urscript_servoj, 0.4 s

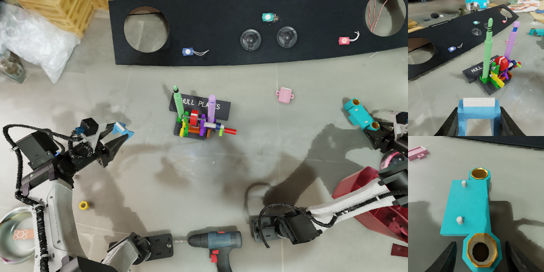R joints -73 149 119 -64 -59 -95, 280 -642 33, 80 30 -51, 34 -94 -1, 57. L joints 26 80 56 -37 67 59, 327 219 226, 58 -74 -34, -79 -61 -2, 43. Camera 87 17 829, 30 -5 -95, -15 -99 0
servoj([-1.2683, 2.6062, 2.0729, -1.1179, -1.0308, -1.6502]) # right
rq_move(100) # right
servoj([0.4607, 1.3878, 0.9694, -0.6389, 1.1673, 1.0351]) # left
rq_move(137) # left

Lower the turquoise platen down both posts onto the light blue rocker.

servoj([-1.2663, 2.6020, 2.0689, -1.1155, -1.0474, -1.6493]) # right
rq_move(99) # right
servoj([0.4607, 1.3878, 0.9694, -0.6389, 1.1654, 1.0351]) # left
rq_move(255) # left
